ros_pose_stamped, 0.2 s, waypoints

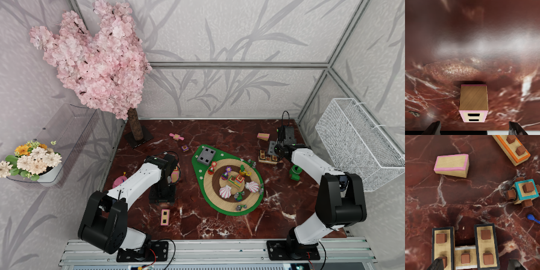R 426 -312 113, 62 -15 -77, -25 -97 0, 55. L 170 224 67, -19 0 -98, -1 -100 0, 55. Camera -128 68 882, 64 -1 -77, -1 -100 0
right_pose: {position: {x: 0.4263, y: -0.3121, z: 0.1126}, orientation: {x: 0.934, y: -0.118, z: 0.334, w: 0.040}}
right_gripper: {position: 0.0549}
left_pose: {position: {x: 0.1703, y: 0.2244, z: 0.0671}, orientation: {x: 0.996, y: -0.007, z: -0.093, w: 0.002}}
left_gripper: {position: 0.0550}

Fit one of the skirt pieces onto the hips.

right_pose: {position: {x: 0.4373, y: -0.3128, z: 0.1408}, orientation: {x: 0.916, y: -0.118, z: 0.382, w: 0.037}}
right_gripper: {position: 0.0550}
left_pose: {position: {x: 0.1643, y: 0.2268, z: 0.0671}, orientation: {x: 0.995, y: -0.004, z: -0.102, w: -0.001}}
left_gripper: {position: 0.0557}
